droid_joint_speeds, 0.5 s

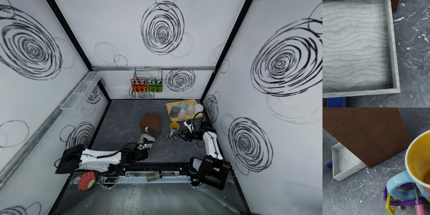R joints -20 66 43 -64 -63 -53, 211 -221 174, 32 82 -47, 69 -54 -48, 60. L joints -79 70 29 -21 -29 -45, 130 64 64, 56 -32 -77, -46 -89 3, 9. Camera -121 -57 892, 64 -1 -77, -1 -100 1

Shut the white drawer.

[0.00, 0.00, 0.00, 0.00, 0.00, 0.00, 0.37, -0.01, -0.11, -0.07, -0.10, -0.01, -0.09, 0.92]
